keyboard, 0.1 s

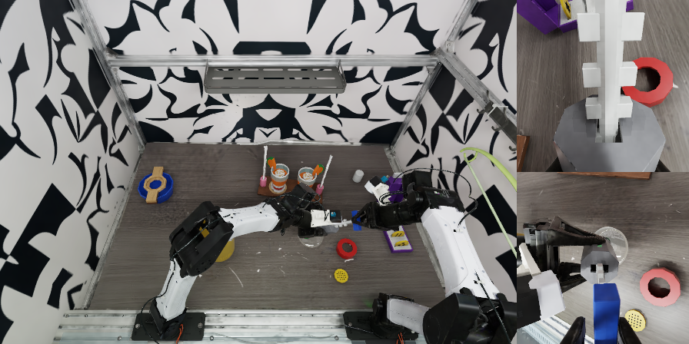R 301 689 390, -53 79 29, 84 52 13, 24. L 222 793 427, 75 66 11, -8 25 -96, 48. Camera 883, 1 77 64, 100 -1 0

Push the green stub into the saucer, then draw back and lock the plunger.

R> d5 r7 s3 z8 L> a1 f1 x43
